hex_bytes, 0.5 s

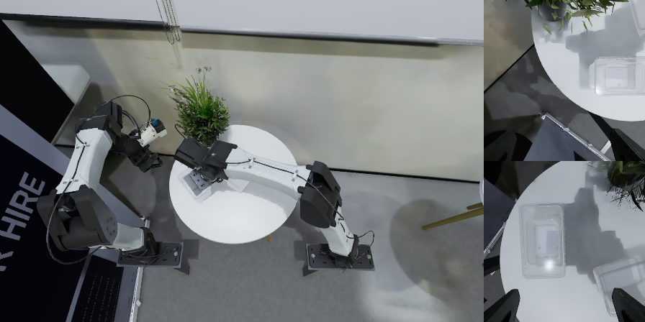R -130 746 358, -24 92 30, 78 -1 63, 91. L -312 724 428, 32 91 25, 64 -2 -77, 90. Camera 886, -2 87 48, 100 2 0

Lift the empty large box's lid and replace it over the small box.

633AB96B480A801801009800800800800800800051
